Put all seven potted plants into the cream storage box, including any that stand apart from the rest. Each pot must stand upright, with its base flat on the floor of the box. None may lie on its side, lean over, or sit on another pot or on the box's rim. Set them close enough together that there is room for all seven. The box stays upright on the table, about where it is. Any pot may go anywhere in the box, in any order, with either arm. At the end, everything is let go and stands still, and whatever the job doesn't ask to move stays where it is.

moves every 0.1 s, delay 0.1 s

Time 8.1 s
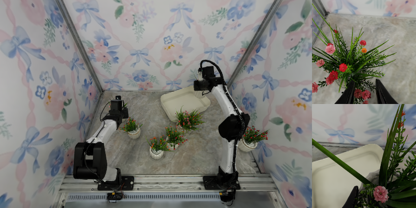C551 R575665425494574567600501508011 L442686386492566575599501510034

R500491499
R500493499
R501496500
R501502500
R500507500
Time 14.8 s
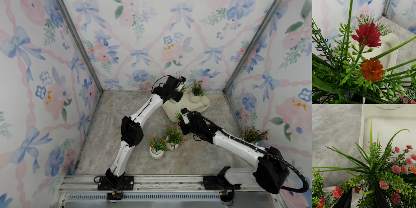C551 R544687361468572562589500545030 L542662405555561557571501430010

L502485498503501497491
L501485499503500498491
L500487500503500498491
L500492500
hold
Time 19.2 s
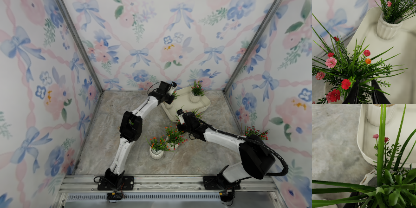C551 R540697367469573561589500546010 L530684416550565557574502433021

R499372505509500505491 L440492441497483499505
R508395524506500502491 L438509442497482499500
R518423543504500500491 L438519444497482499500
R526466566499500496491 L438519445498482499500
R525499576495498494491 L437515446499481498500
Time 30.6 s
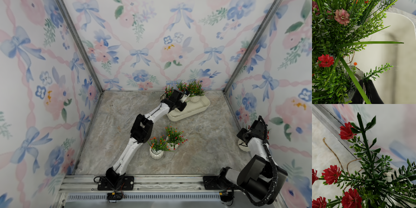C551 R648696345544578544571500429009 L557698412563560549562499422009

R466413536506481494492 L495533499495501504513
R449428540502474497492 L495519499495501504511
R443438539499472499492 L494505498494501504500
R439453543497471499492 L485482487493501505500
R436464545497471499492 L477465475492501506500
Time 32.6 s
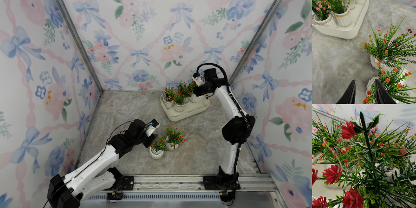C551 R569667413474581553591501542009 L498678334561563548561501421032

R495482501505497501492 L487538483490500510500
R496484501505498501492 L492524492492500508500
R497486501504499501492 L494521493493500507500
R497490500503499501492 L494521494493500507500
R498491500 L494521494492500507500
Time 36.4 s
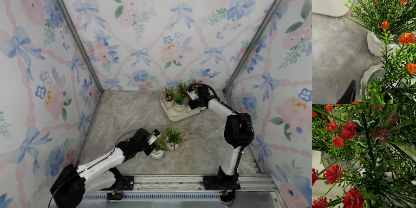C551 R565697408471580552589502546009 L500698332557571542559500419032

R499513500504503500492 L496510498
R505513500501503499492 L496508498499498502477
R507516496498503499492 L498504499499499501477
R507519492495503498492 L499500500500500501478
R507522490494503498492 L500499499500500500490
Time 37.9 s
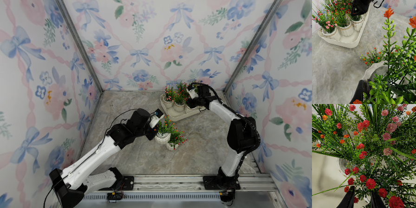C551 R561683405469574560588500547022 L506655341560564549562501422008

R514496404489490498505 L530494577500492499492
R523520398487489497505 L533489582503492496492
R521533397486488497500 L538479585507493493492
R516533399488488498500 L541471587510493492492
R491530406489488499500 L540471588510493492492
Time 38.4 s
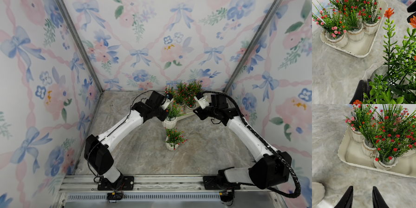C551 R566668368460570559581497558026 L521662374550571549571500429008

R469530411490488499500 L538475587509492493492
R444534426489488499505 L530481573507493494492
R438539440488492497505 L521488557504493496492
R440545454488497495505 L508488530502496498492
R442547461491501494500 L500485513501497498492
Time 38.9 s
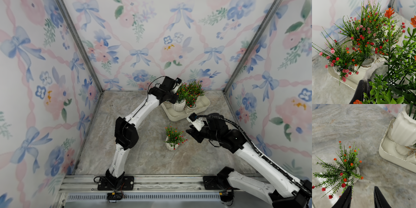C551 R544668339443566548564499577031 L534662401548566557576501435008

R459549470494504494500 L495483503502498498492
R474550477496506494500 L495480502503499497492
R494541492497509494500 L497478504504499496492
R504531502497509494500 L497478504504499496492
R508525507497508493500 L498478504504499496492
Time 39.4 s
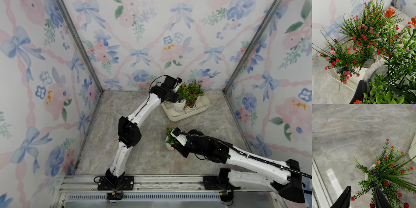C551 R526677325439567543559502581033 L534663402546568556576501436008

R509527505497506492500 L499482503504500496492
R510529503496505491500 L500487501502500497492
R510530502496505491500 L501491499
R510526500496503491500 L502491499
R508517500497502494500 L502492499
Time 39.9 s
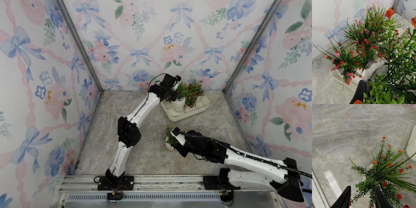C551 R527680326443568545563501578033 L533660404547566558577501437008

R505508499498501496500 L501493499
R504505498 L501494499
R503504498 L501495499
R502503499 L500495499
L500495500
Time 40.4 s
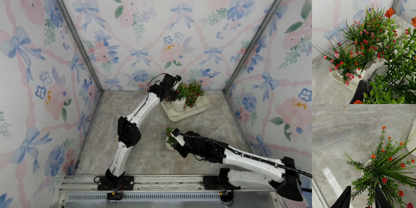C551 R529683326446572544564500577033 L534660403548566558577500436008

L500495500
L500496500
L500498500
hold
hold
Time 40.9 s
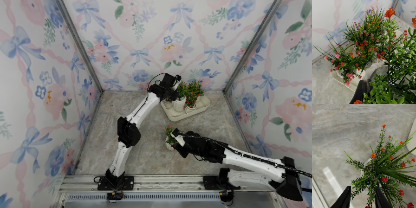C551 R529684326447572544564500577033 L534659403548565559577500436008

hold
L500502500
L500503500
L500503500
R493506506 L500514499498500502492
R487512512 L500525499497500503492
R480523519 L500544499494500505492
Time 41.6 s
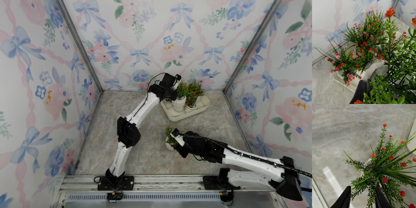C551 R528685326448573544564500577033 L534659403548565559577500436008

R475528523501500503500 L499557500492500507492
R478527518502499505500 L500564501494500506492
R482522513503498506500 L500568502496500504492
R487512508504498507500 L500567502497500503492
R489505507504499507500 L500556503
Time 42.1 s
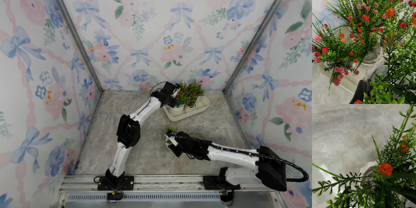C551 R524701331451577542565499576033 L533681402544573552577499436008

R490498506504499507500 L503538506503500499492
R492496504503499505500 L503536505503500499492
R494496503502499504500 L503532504
R495496503502499503500 L502530503
R496497502 L499530500499500502492
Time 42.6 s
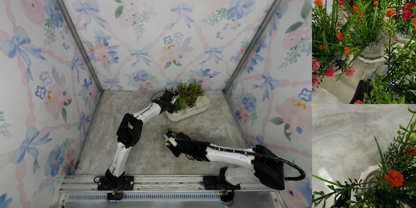C551 R522702332448573544565499576033 L533695402545572554577499436008

R496497502 L495533497496500505492
R497496502501499502477 L493536494494500506492
R498497501500499501477 L493538493493500507492
R499497501500500501478 L493537493493500507492
R500497501500500500489 L494534494494500507492
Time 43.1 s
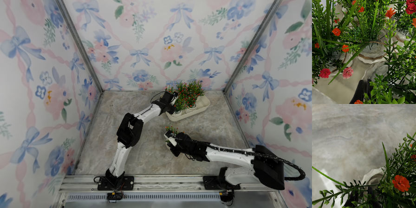C551 R521701332446572545564499577010 L533696402545571554577499436008

R497482503502500502491 L494533495494500506514
R493466507504501505491 L494533495495500506514
R494442511504501506492 L494518495495500506512
R495418516506502508492 L492506492493500507500
R508405532508511509492 L477484486493498507500
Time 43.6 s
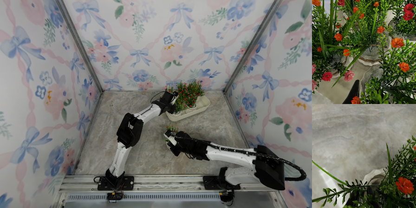C551 R521694334447572544564500577009 L534694403546570555577500436021

R524407543507520508492 L462464479494496506500
R540421550505527504492 L439463468494493506500
R549431553503531501492 L422470462495491506500
R558441553502532501492 L411496457493489507506
R563451554502532501492 L410515457491489507506
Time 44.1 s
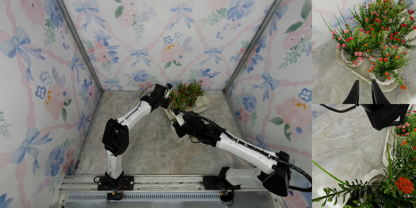C551 R532663354457565563583502555009 L514667395544563564582500443024

R571470552501532500492 L412525458490490507511
R574481551501532500492 L415522460492492506508
R570487555502531501492 L417517459493493505525
R564486561504531501492 L418515457493494504521
R555483569506530502492 L421517456492495504531
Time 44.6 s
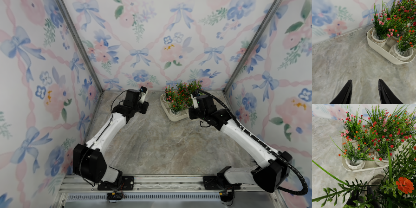C551 R560662376487569571599501516009 L477660381533560573591500459054

R549480573507530503492 L423521456490496504521
R545478577508531503492 L438527461488498504531
R544477578509532502492 L453531465487501503521
R543478577508533502492 L478537475485504502511
R545482573507533501492 L495540483484506501500
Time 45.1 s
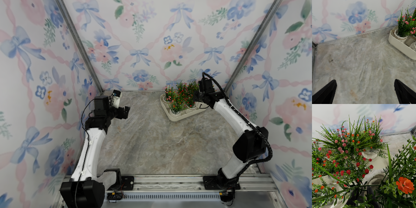C551 R576664408512569572598503480009 L449653369523555580595504470094

R541484558505530500492 L504540488484506500500
R537487543504526499492 L504538490485504500500
R526487518502518499492 L503538492485503500500
R518486501502512498492 L502537492486503500500
R512484491501508498492 L501534493487502500500
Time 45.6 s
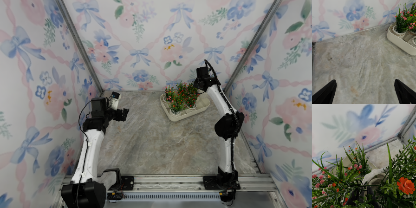C551 R584665428528568568590506457009 L449656368526558577594503467094

R510481493503506497492 L501525495490501500500
R509478496505505497492 L501512497494500500500
R508478498505505497492 L500503499
R507479499505504498492
R505481499505503499492 L499498501
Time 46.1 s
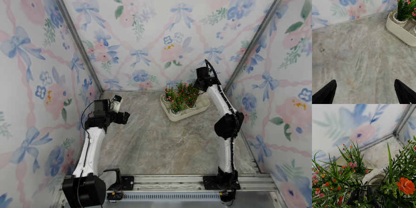C551 R586664427532568566589504454009 L450663366527566570594498465094

R502491499503501499492 L499497502
R500496499 L499497502
R500496499 L499497502
R500494499 L499497502
R499492500 L499497502
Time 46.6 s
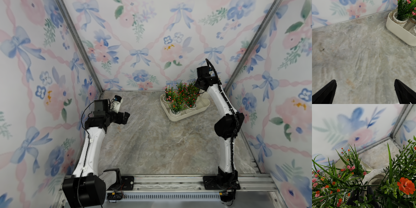C551 R587663427534567566588503452009 L450664366527566570594498465094

R499491500 L499497501
R499493501 L499497501
R499496501 L499497501
R499498500 L499497501
L500497501
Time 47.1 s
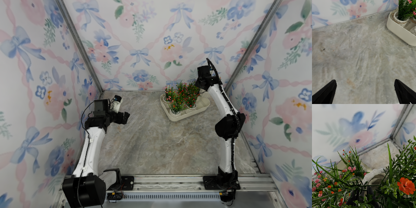C551 R587661426534565568588505452009 L450663366526566570594499466094

L500498501
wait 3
R500512500497500500492
R500523500495500500492
R501541500492500500492
R501556500489500500492
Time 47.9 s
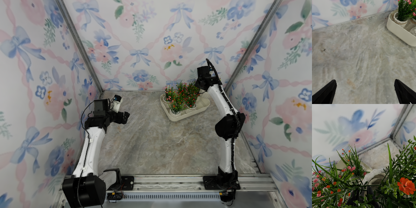C551 R588665426534567566588503452009 L450663366526566570594499466094

R501562500492500500492
R501564502495500501492
R501562504
R500550507
R500537509504500502492
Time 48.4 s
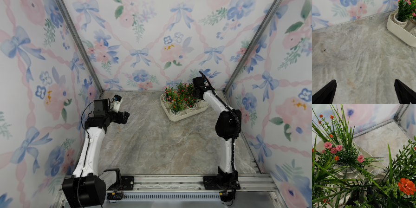C551 R588690424535574558588496452009 L450663366526566571594499466094

R501533508504501502492
R501528507503501502492
R501526506
R501526502499500502492
R501528498496500502492
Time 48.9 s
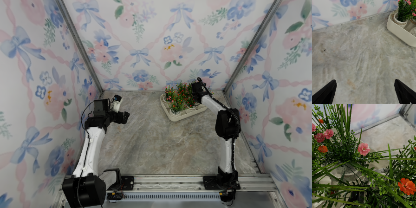C551 R587697425534571561588499452009 L450663366526566571594499466094

R501530496494500502492
R501530495493500502492
R501527496494500501492
R501526496494500501492
R502524497494501500514
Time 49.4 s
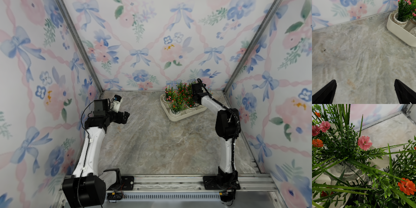C551 R587699425533572561588500453009 L450663366526566571594499466094

R502523498495501500514
R502507497495501500511
R502493495494501500500
R503468479495493500500
R504451462496485499500
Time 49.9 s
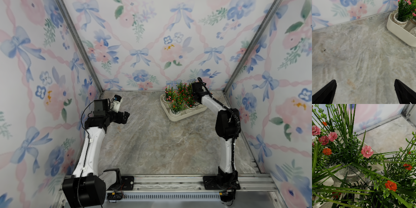C551 R587695426532571563588501453022 L450663366526566571594499466094

R505446437497476499533
R503449426499470499533
R500465421499467498537
R495477423499465498521
R491492436497467499530
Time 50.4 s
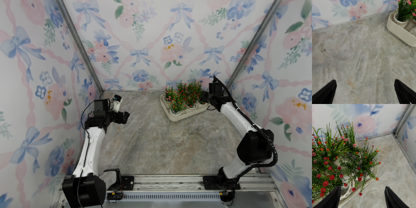C551 R592665399516564575598501478070 L450663366526566571594499466094

R489499447496471499520
R487513470492478500510
R487528485489485500500
R488536496487490501500
R491538497486494502500
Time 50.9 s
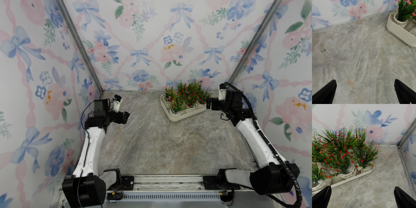C551 R592654383499557582600498503094 L450663366526566571594499466094

R493535498487496502500
R494534499487496502500
R496530499489497502500
R497521498492498502500
R499510498496499501500
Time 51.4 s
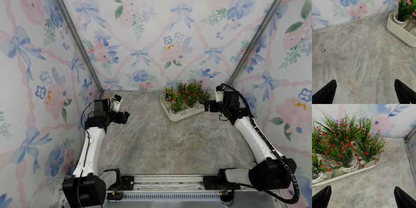C551 R590661383495564577600499507094 L450663366526566571594499466094

hold
hold
R501498501
R501499501
R500498501
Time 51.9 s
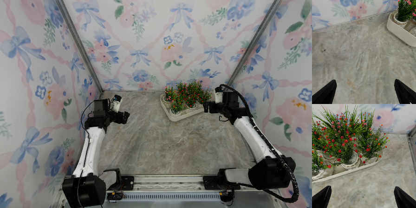C551 R590663382494566575600500508094 L450663366526566571594499466094

R501499501
R501499501
R500498501
R500498501
R500498501
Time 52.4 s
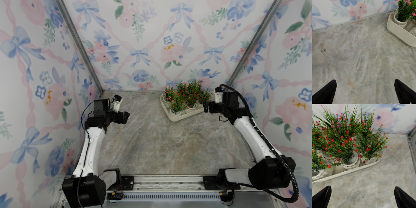C551 R590663382494566575600500508094 L450663366526566571594499466094

R500498501
R500498501
R500498501
R500498501
R500498501
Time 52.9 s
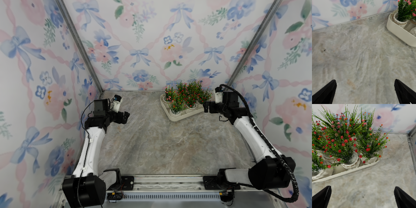C551 R590663382494566575600500508094 L450663366526566571594499466094

R500498501
R500498501
R500498501
R500498501
R500498501
done
